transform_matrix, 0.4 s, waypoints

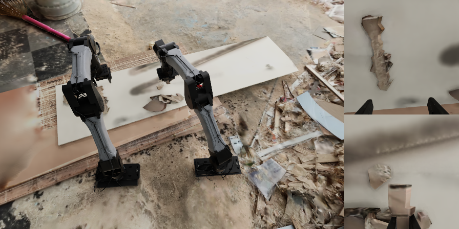R 463 -24 79, 13 3 -99, 23 -97 0, 16. L 420 302 145, 3 0 -100, 24 -97 0, 67. Camera -180 -20 891, 47 -2 -88, -6 -100 -1
right matrix: 0.963 0.232 0.134 0.463 0.231 -0.973 0.028 -0.024 0.137 0.004 -0.991 0.079; gripper: 0.016
left matrix: 0.969 0.244 0.026 0.420 0.244 -0.970 0.005 0.302 0.027 0.002 -1.000 0.145; gripper: 0.067

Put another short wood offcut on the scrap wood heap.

right matrix: 0.961 0.244 0.129 0.463 0.241 -0.970 0.042 -0.019 0.135 -0.010 -0.991 0.078; gripper: 0.010
left matrix: 0.968 0.249 0.029 0.420 0.248 -0.969 0.011 0.302 0.031 -0.003 -1.000 0.144
